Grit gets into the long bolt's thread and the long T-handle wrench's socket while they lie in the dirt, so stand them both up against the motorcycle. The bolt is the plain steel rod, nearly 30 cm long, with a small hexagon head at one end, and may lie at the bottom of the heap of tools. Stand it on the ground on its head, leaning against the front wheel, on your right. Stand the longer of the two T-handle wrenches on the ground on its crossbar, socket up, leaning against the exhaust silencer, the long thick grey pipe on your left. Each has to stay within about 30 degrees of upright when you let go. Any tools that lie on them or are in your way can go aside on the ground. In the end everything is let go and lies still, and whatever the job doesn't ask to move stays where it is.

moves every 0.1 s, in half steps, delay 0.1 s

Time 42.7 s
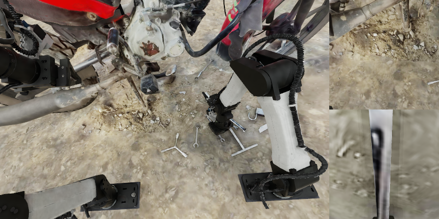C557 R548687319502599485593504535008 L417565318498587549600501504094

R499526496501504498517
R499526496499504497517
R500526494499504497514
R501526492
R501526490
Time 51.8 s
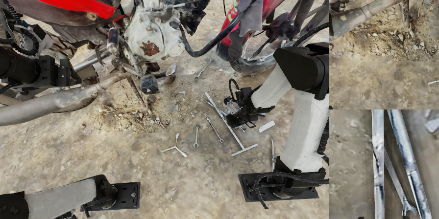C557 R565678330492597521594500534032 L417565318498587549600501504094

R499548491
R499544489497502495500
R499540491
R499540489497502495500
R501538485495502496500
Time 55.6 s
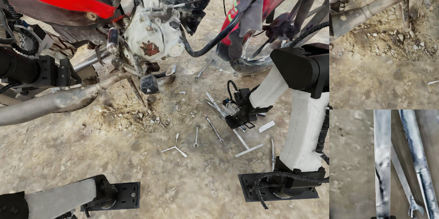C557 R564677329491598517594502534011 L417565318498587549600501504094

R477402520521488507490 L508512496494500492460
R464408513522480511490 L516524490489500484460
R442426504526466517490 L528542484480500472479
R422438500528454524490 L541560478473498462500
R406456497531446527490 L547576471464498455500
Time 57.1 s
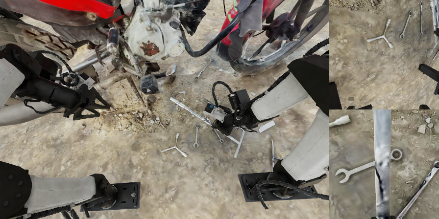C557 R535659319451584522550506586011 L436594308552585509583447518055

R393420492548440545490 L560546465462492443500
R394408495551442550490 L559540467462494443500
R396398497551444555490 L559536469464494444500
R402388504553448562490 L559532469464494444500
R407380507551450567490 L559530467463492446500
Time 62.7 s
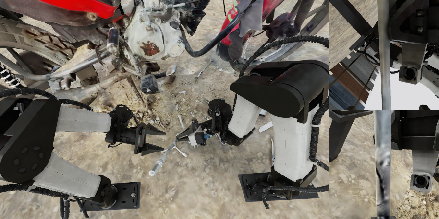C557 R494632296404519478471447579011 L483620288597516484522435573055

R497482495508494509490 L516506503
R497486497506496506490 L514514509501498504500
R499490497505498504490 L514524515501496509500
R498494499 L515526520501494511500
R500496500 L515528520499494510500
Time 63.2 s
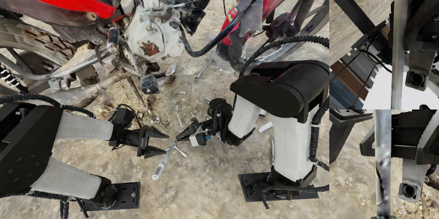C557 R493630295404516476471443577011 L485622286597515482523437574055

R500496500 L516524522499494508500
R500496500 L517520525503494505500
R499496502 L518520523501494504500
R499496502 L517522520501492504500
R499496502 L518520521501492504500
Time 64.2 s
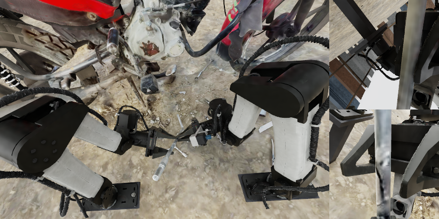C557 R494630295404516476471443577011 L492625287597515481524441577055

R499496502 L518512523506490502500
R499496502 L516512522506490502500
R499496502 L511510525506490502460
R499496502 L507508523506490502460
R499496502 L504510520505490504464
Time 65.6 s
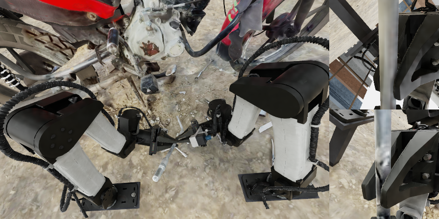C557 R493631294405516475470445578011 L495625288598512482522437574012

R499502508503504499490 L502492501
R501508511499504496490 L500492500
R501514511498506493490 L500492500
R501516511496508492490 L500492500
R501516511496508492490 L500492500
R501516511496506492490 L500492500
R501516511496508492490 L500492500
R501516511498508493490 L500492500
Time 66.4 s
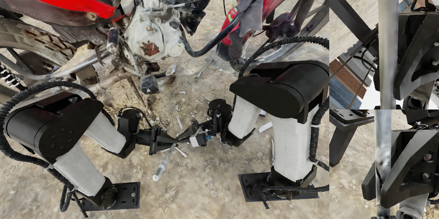C557 R493630294405516474470445578011 L495625288598512482522437575012

R501516511498508493490 L500494500
R501516511498508493490 L500494500
R501518511498508493490 L500496500
R501518511500508494490 L500496500
R501518511500508494490 L500496500
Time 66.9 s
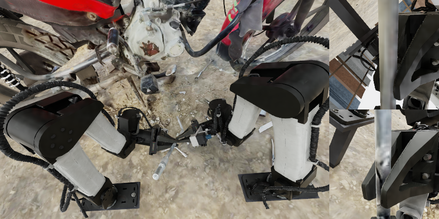C557 R494630294405516474470446579011 L495624288598512482522438576012

R500518513500508494490 L500496500
R500518513500508494490 L500496500
R500518513500508494490
R501518511500508494490
R501518511501508492490
R501518511500508494490
R508528503494506487490 L499488496506506494490
R515538492485506482490 L496478494510510489490
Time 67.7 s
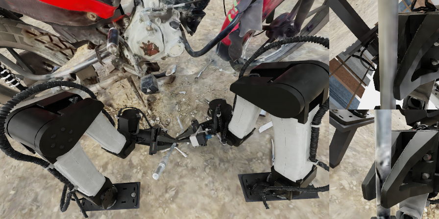C557 R494630294405515474470446579011 L495624288598512482521438576012

R515538492487506483540 L496478492510510489490
R515540492487506483540 L496480492509510490490
R513540492484506484532 L497484495511508491490
R512538489480506483505 L499494508514500496490
R510536489478506482500 L502496513515496499490
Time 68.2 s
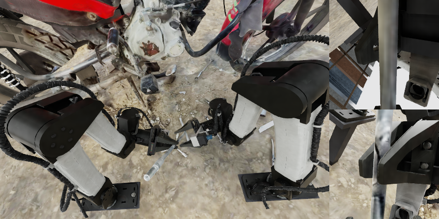C557 R494630294405516475470444577052 L495622285597507475524439576012

R510536489478506482500 L503498518515494499490
R510536489478506482500 L503500518515492501490
R510536489478506482500 L502500520515492501490
R530532493476506484500 L482498528513484500490
R549526497476506484500 L461498536508478501490
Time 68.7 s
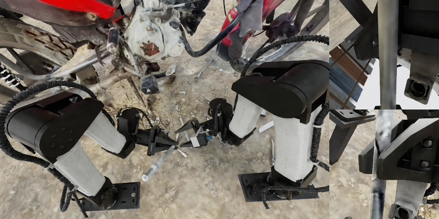C557 R494631294405516475470443577053 L494621285596506474524439576012

R556518504479504487500 L438498543504466501490
R551508504482500490500 L428500539499462502490
R544512489480496491500 L424502534496460501490
R541516484476494490500 L424504532494462500490
R536516480474494489500 L423500529494462498490
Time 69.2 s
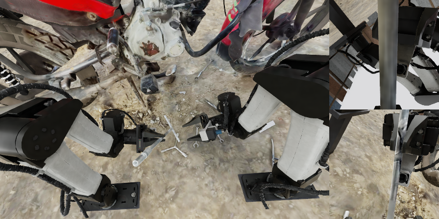C557 R503629300404517480474441576053 L482621294600505497505444583012

R534514480474494489500 L424496526495462496490
R532514475473494491500 L426490526497466495490
R532514473472494491500 L429486529500470494490
R540520475471500484500 L428482527500470494490
R547522484471506480500 L424480526499470491490
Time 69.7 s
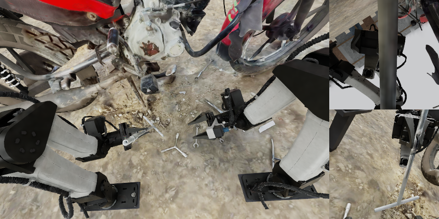C557 R508628301404518479472440575053 L465622303596506528479451585012

R559518486466512476500 L420478524499468491490
R566516486460516474500 L419478522499468491490
R569518489451522469500 L420478518497470489490
R568522491442526466500 L418480517497470489490
R565534494434528464500 L417478515498472487490
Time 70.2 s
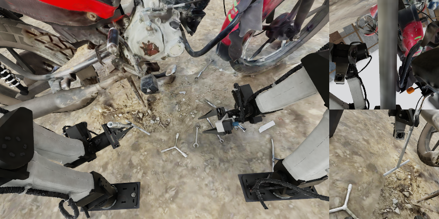C557 R519628307404525490478445581053 L448621310584507554452460578012

R562544497430528462500 L418476513500474487490
R559552507437530460500 L417474510500474487490
R558558515439532461500 L417472509502476488490
R558564515437536460500 L418472505502478486490
R558566517433538459500 L419472503502478486490
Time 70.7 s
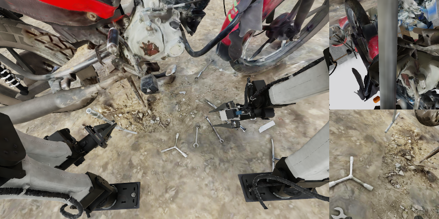C557 R530632315408539504486460590053 L431621313569508572433469567012

R557572512431540460500 L418472500502480486490
R555576512431542460500 L419476497501480485490
R556578510431544460480 L420480495499482485490
R558578511433546461480 L418482492499482485490
R554576514437546460490 L420488488496482486490
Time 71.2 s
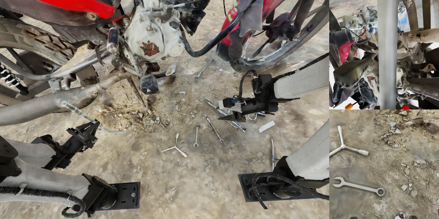C557 R540639325420559514501479598044 L412619315552508585419475553012

R553578511439546461500 L420490486494482487490
R549578497437546462500 L423490483494482485490
R549576487435544462500 L427488480493482483490
R549576485437544462500 L429488479492482479490
R551576487437546460500 L427486480493482477490
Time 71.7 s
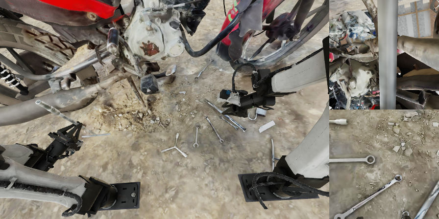C557 R550648335440577519525496597034 L390619314538510592410482539012

R552578483438548458500 L425486479492484479490
R551580481438548457500 L425486479494484479490
R549578478438548457500 L423486479494484481490
R551578479441548455500 L425488478492484480490
R550576476444548454500 L425490478492486480490
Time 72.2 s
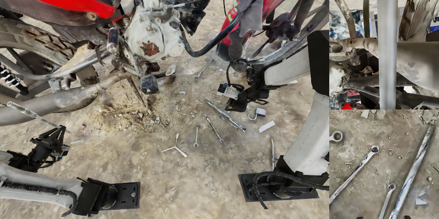C557 R558657344461590518549504587034 L372618311527510596405490528012

R549576472444548452500 L423496479490486478490
R542574468447548451500 L425504479487488477490
R539570464447546449500 L428508481485488474490
R530574461456538456500 L430522490482492477490
R523578461464532461500 L431536498480494483490
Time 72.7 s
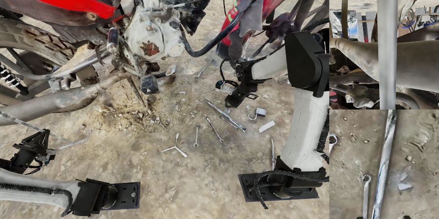C557 R563665353485598512569502573034 L355618308519511598402496519012

R520580458469526467500 L434544503479496487490
R519568456471520474500 L448558512477498488490
R516554459477516480500 L455566523474498489490
R516544459480512483500 L461570529474500489490
R500528475489510496500 L472568533473502491490
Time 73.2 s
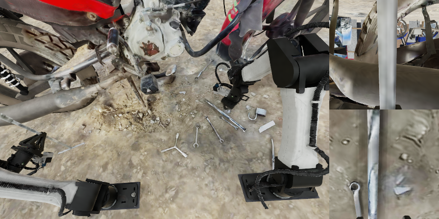C557 R564673354495600507576499565034 L343629310517519597401506516012

R484518491496510507500 L478562535476502496490
R484518484494510506500 L486554529478502497490
R487520475489510503500 L486546525480500498490
R493522464483508501500 L485540520483500501490
R497524457482508498500 L486536518485500501490
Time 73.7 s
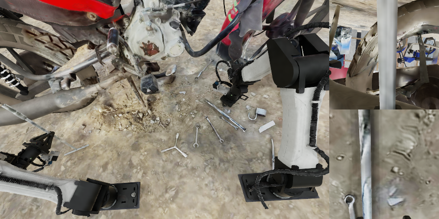C557 R563673358493599514577497564034 L340640316519529594402514515012

R497524457480506498500 L489536509482500503490
R498524455480508498500 L494540500479500501490
R498524455480508498500 L500538487477500501490
R498524455480508498500 L505540478473500498490
R499524453480506498500 L502530480477500501540
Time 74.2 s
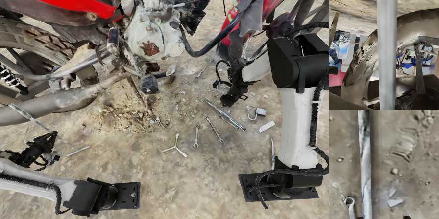C557 R563673358492599514577497564034 L339644317519532593402516514012

R499524453480506498500 L504522482479502501540
R499524453480506498500 L501506471482502503533
R499524453480506498500 L497490459484502503506
R499524453478506497500 L494488435480502504500
R499524453480506498500 L495486418475502505500
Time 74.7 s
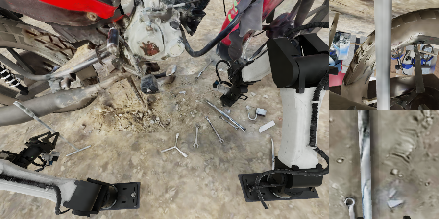C557 R563673359492599515577497563034 L339643317519533593402515514054

R499522458480504496500 L502478412476504503500
R499522458482502496500 L511474415475508500500
R499522458482502496500 L521478437477510499500
R501522458482502496500 L528482442478512495500
R501522458482502496500 L535490444478512491500
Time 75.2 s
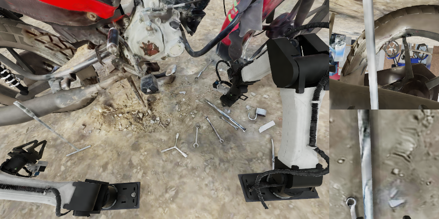C557 R563673358492599514578497562034 L332637304514535593401512511054

R501522458482502496500 L533490445478512491500
R501522458482502496500 L532496447478512491500
R501522458482502496500 L535500452478512489500
R500522460482502496500 L537504459479512487500
R502520467487500496500 L537508464479512487500
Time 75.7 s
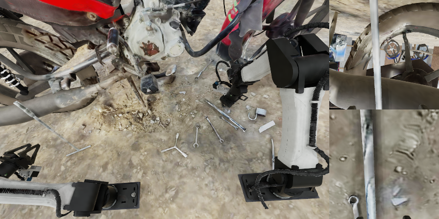C557 R562674357492599512579499562034 L332632298515535592401512511054

R503512478491500497500 L538510475483512488500
R504506487495500496500 L535510484484510491500
R506506489 L535508490488510492500
R505506491 L532506494488508492500
R505504491 L532506494488508492500
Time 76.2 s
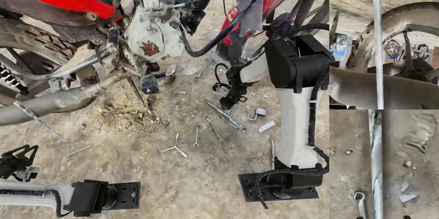C557 R562675354492599508579501562034 L332631296515535592401513511054

R503504491 L532506492488508492500
R503506491 L531508489488508492500
R505504491 L531508489488508492500
R505504491 L533508490486508491500
R505504491 L533508490486508491500
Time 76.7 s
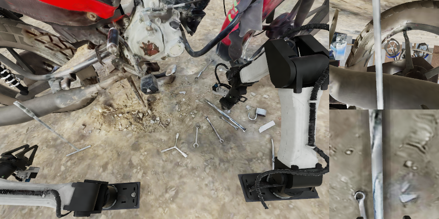C557 R562675354492599508579501562034 L332631296515534593401513511054

R505504491 L533510490486508491500
R505504491 L533510490486508491500
R504504493 L533510490486508491500
R504504493 L533508490486508491500
R504504495 L531508489486508491500
R503504497 L531508489486508491500
R503504497 L529506489486508491500
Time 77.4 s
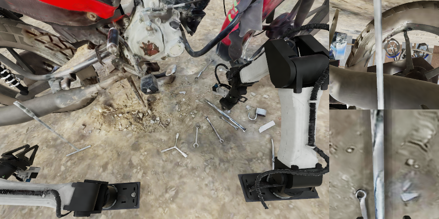C557 R562675354492599507579502562034 L332631296515534593401513511054

R503504497 L529506489486508491500
R503504497 L529506489486508491500
R503504497 L529506489486508491500
R503504497 L529506489486508491500
R503504497 L528506490488508492500
L523504493490506492500
L518500496492504493500
L514498496494504494500
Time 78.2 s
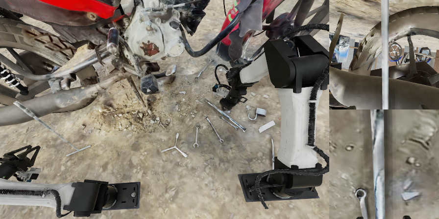C557 R562676353493600506579501562034 L334632296518537591402514513054

L514498496496502494500
L512496496496502494500
L512496496496502494500
L511496497496502494500
L511496497496502494500
L511496497496502494500
L512496496496502494500
L511496497496502494500
L511496497496502494500
L511496497496502494500
L510496495496502494500
R493528502 L509496497496502494500
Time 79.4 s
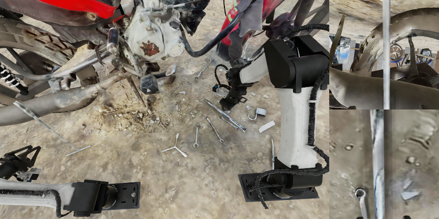C557 R562676353494600506579501562034 L335632295518538591402515514054

R485552501501500503500 L509496497
R486552504 L507496498
R487544515505500504500 L505496497
R491530528511500504500 L505496497
R493518534511502504500 L505496497
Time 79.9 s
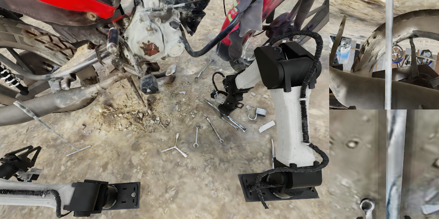C557 R561685349494600501578504562034 L336632295519538590402516514054

R493514535511502504500 L505496497
R492510537511500504500 L504496499
R491508541513500504500 L504496499
R491512539513500504500 L504496499
R491518539513500504500 L503494499
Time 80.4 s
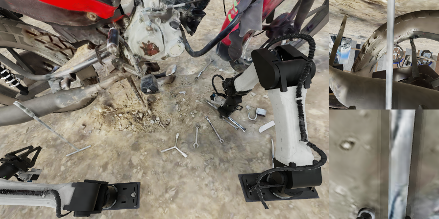C557 R561689348494600500578505562034 L336632295519539590402516514054

R491522539513500504500 L503494499
R491522539513500504500 L503494499
R491522539513500504500 L503496499
R491522539513500504500 L503494499
R491522539516500503500 L503496499
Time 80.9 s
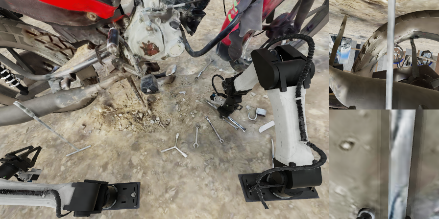C557 R561689348494600499578505562034 L336632295520539590402517514054

R491520539516500503466 L503494499
R491520539516500503466 L503494499
R500520544519502500485 L503494499
R503520547521502501488 L503496499
R503520547521502501488 L503494499
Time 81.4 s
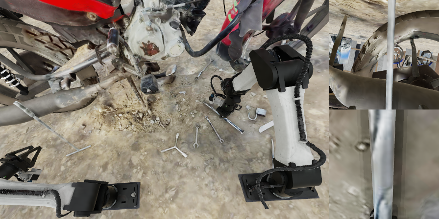C557 R559689347492600497578508562013 L336632295520539590402517514054

R503520547521502501488 L502494501
R505508548521502501490 L500494500
R506496546520502498490 L500496500
R506496546520502498490 L500496500
R506496546520502498490 L500496500
R508498547520502498490 L501496498
R508498547520502498490 L501496498
R508498547520502498490 L500496500
R506496546520502498490 L500496500
R506498546520502498490 L500496500
R506498546520502498490 L500496500
R508498547520502498490 L500496500
R508498547520502498490 L500496500
R508496547520502498490 L500496500
R506498546520502498490 L500496500
R506498546520502498490 L500496500
R500500500500500500490 L500496500
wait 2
R501500504
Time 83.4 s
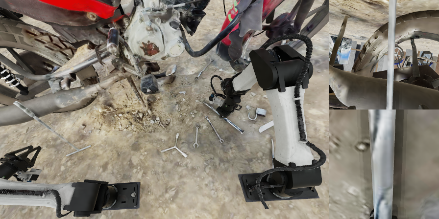C557 R559689347492600497578508562013 L336632295520539590402517514054

R501500504
R501500504
R501500504
R501500504
R501500504
R501500504
hold
R500500500
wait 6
R502482501
R504464499
R506444500
R509422499
R510406509
R506394527508500501490
R503410537510500501490
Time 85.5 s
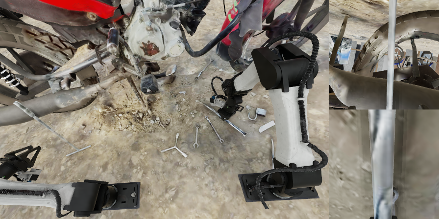C557 R560685342493599492578510562013 L336632295520539590402517514054

R504430533510500501490
R504448527508500503490
R504452527508500503490
R503452530509500503490
R502452532510500501490
